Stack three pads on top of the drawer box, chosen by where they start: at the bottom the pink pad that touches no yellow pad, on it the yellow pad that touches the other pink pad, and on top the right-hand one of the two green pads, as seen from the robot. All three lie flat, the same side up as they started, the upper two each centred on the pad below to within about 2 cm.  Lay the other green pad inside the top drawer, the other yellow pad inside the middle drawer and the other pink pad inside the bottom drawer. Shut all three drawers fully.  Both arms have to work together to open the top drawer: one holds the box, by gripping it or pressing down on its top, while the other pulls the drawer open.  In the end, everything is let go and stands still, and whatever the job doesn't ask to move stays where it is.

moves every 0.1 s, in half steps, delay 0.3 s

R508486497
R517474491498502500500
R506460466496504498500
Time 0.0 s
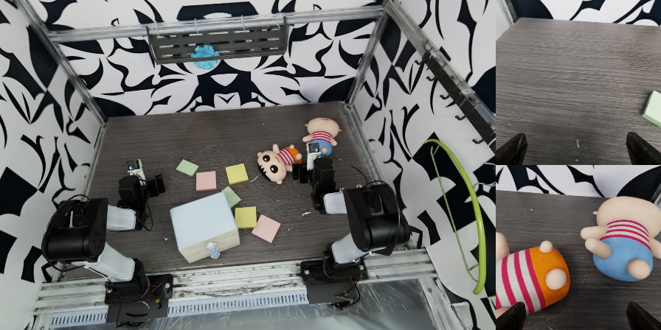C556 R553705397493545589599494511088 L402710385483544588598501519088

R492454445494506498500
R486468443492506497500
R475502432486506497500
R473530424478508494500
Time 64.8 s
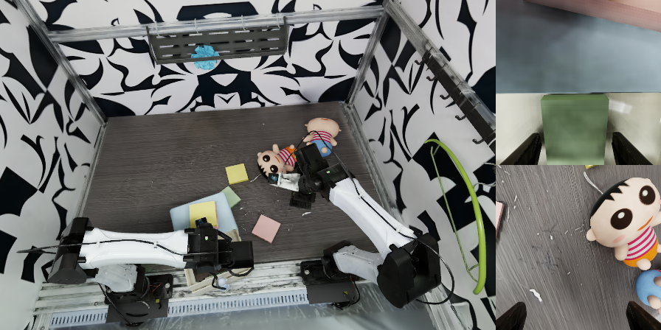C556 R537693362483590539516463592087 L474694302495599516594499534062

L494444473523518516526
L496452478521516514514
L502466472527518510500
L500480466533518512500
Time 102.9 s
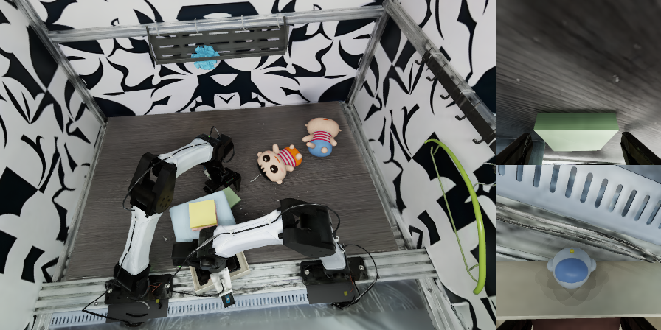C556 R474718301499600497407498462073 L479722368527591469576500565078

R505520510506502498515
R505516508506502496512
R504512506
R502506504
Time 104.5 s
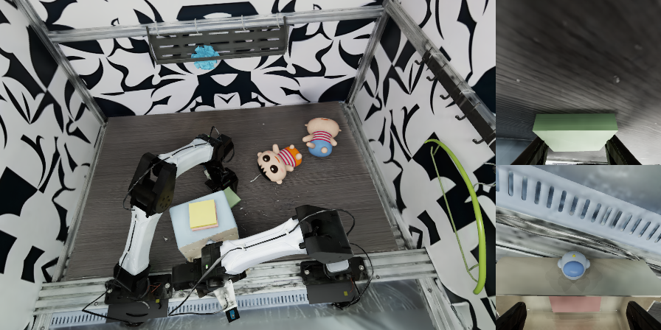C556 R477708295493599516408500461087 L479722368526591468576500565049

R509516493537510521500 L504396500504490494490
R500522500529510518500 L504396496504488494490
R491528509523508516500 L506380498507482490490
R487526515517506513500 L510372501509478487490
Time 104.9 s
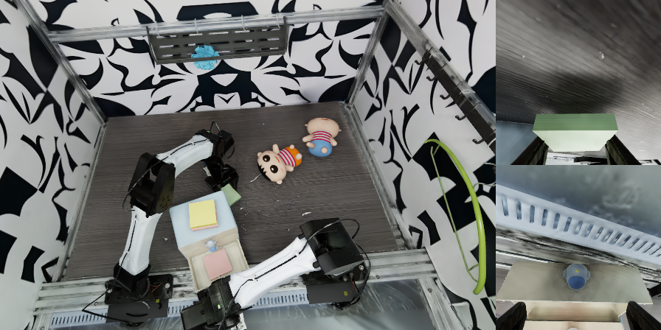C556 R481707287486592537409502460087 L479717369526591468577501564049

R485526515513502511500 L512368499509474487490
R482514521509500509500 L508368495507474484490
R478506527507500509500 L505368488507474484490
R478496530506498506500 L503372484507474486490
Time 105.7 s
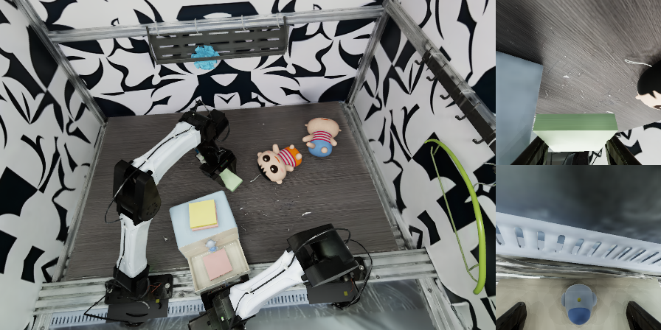C556 R480715291481585549406500465087 L481689369536591479564492576049

R469482566518496507500 L468428421496482496490
R469480568520496507500 L464442413494484498490
R469480568518494507500 L464452413496488500490
R469480568518494507500 L464460411496490500490
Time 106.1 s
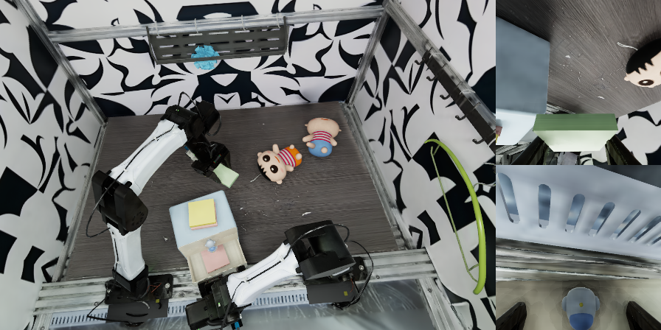C556 R477716298481584551406500465087 L478676363541590485556489582049

R470480562516494507500 L462470415496490502490
R475478544514494507500 L472478438498492502490
R478478532510494505500 L474482448498492502490
R480480527508496505500 L477486454498494504490
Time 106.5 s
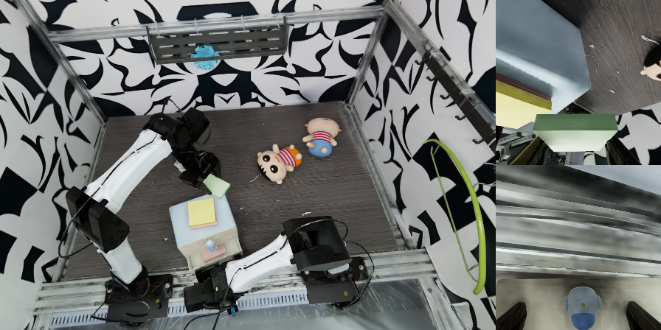C556 R474716308480580556406500465087 L472670350540590483553492585049

R482482525506496504500 L475490454498494504490
R484482525506498504500 L479488456
R484482521506496504500 L481486463500496502490
R487482517506496504500 L484488469
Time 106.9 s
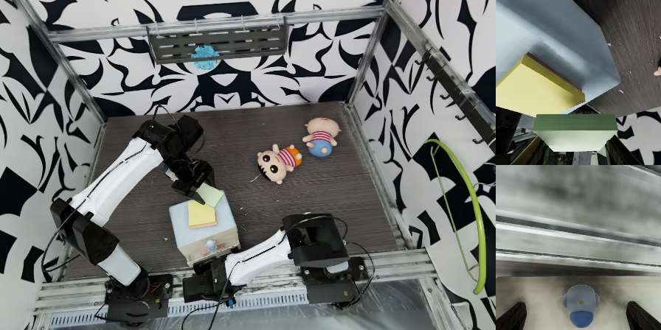C556 R472715312478579558407500464087 L469669343539590481551496586049

R487482515506498504500 L486490473500496502490
R489484515506498502500 L484490473
R491484517506498502500 L484488471500496500490
R489484517506498502500 L484488471
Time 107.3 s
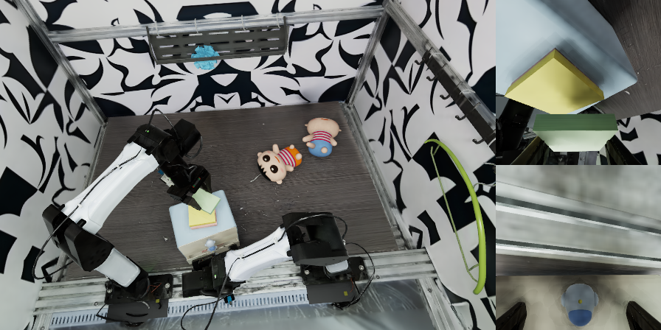C556 R471715314478579558407500464087 L467668338537591480550499587049

R489484515506498504500 L488490475
R489484513504498504500 L491490481
R491484511 L495492488
R493484510 L495492488
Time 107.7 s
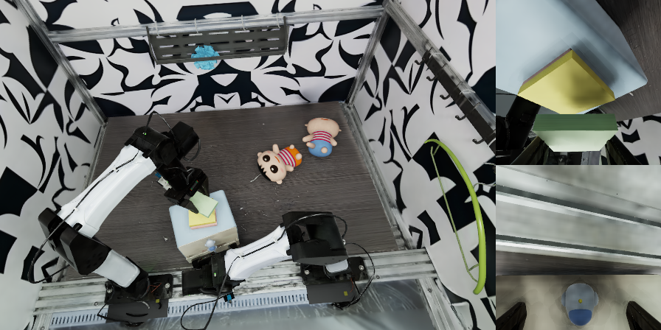C556 R470715315478578558407500464087 L465668336536591479549500587049

R493484510 L495492488
R493484508 L495492488
R493486508 L497492492
R494486506 L498494496
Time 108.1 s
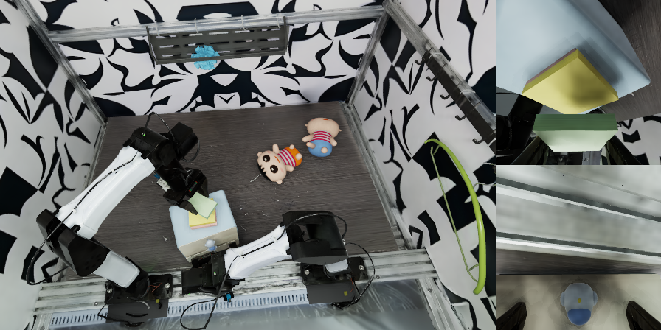C556 R470715316478578558407500464087 L465668335536591479549501587049

R496486504
R496488502
R496490502
R498494500
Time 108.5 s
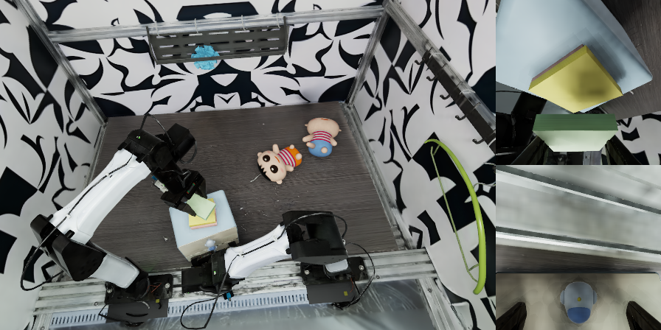C556 R470715316477578559407501463087 L464667334537591480549499587049

hold
hold
hold
hold
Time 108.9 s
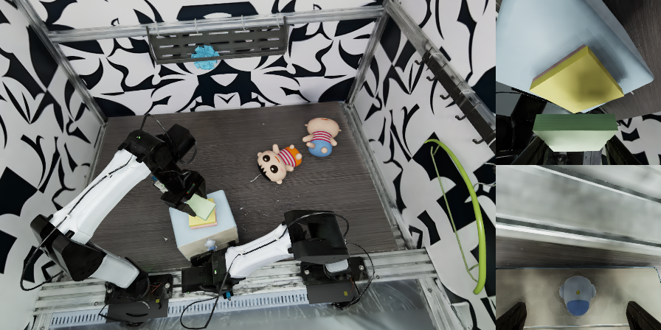C556 R469714317476577559407500463087 L464667333537591480548499588049

L502508502
L500516504500504502490
L498528504
L498536506500508500490
L499540508502508500490
L499534510504506498490
L503524510504506496490
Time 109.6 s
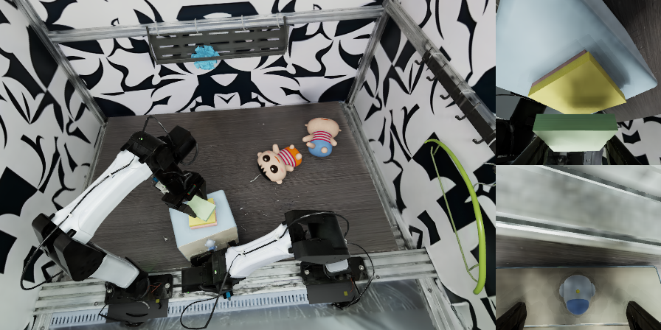C556 R469713317476577559407500463087 L464670333536591479549501587049

L501516508504504496490
L501506508504504496490
L502500506
L500498504
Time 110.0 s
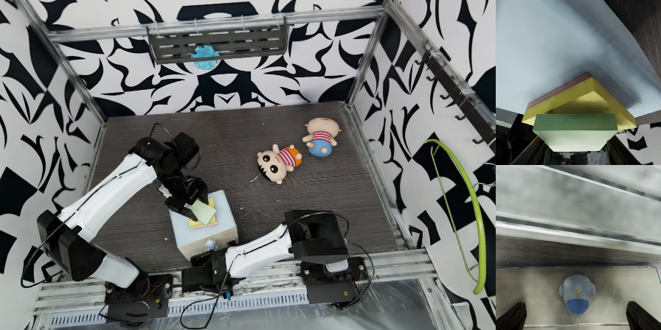C556 R469713317476577559407500463087 L464676333535591477551502586049

L500498504
hold
hold
R502500494 L498498502502500498515
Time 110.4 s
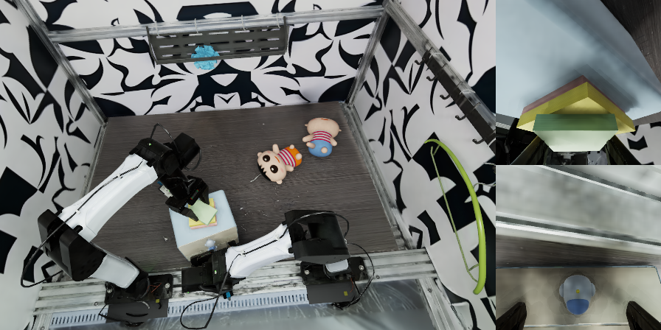C556 R469713317476577559407500463087 L464677334535591478551501586049

R505498486 L498498502502498498515
R512490467 L500490500500498500512
R517484455 L500486498
R517486455 L500484498
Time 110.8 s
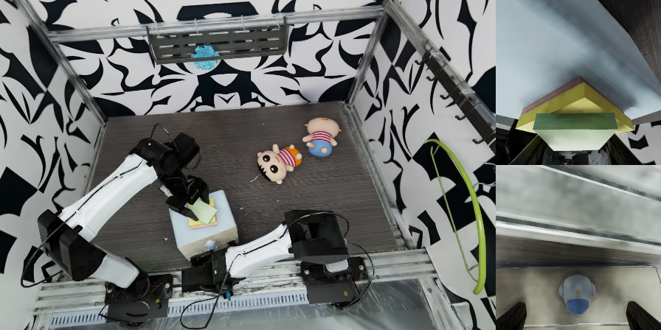C556 R469713317476577559407500463087 L464677334535591478552500585057

R526472448 L500458500
R534458442 L500434498
R529464454 L498444498
R524480474 L496474494494500504500
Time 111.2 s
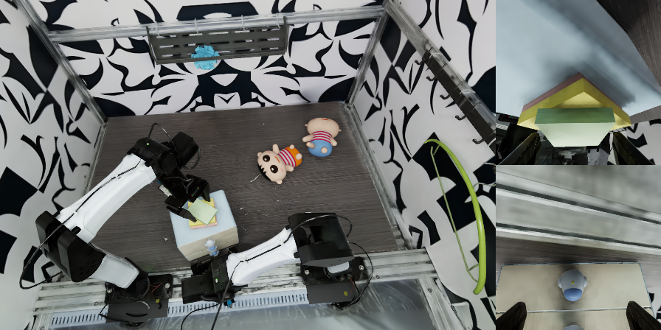C556 R470711311475577559407498462087 L464675334536591479552499585063

R520500497500506494500 L493504489489500507500
R518510505503504492500 L496508494489500507500
R514510503500502494500 L498508498492500505500
R510510501500502494500 L500508498494500504500
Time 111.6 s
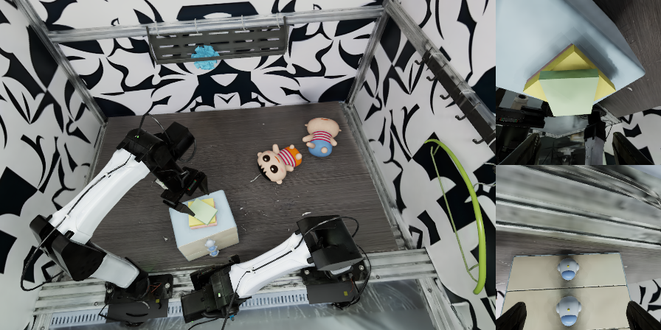C556 R472704303473577558408497462087 L464666335538591482552495585063

R508510501 L500504500
R506510500
R504508498
R502508498
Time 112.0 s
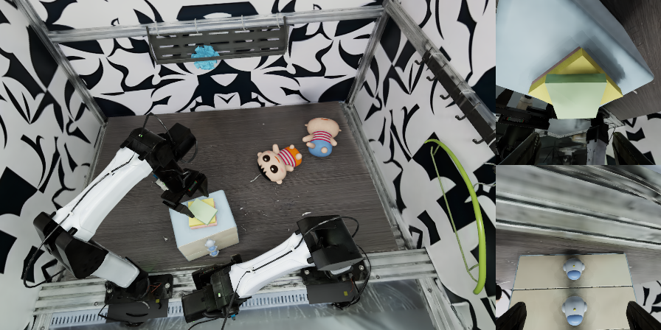C556 R474704304475577559407498463087 L464667334536591479552499585063

R500508498
R500508498
R500506498
R500504498
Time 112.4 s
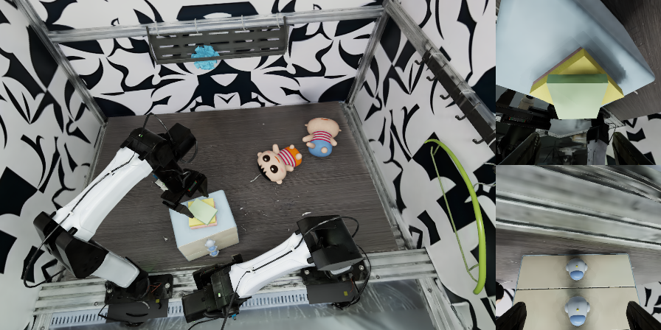C556 R474704304476577559407499463087 L463667334536591479552500585063

hold
hold
hold
hold
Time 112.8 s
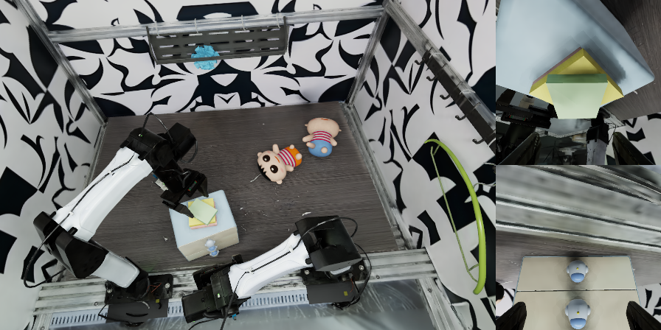C556 R474705304476577559407500463087 L463667334536591479552499585063

hold
hold
hold
hold
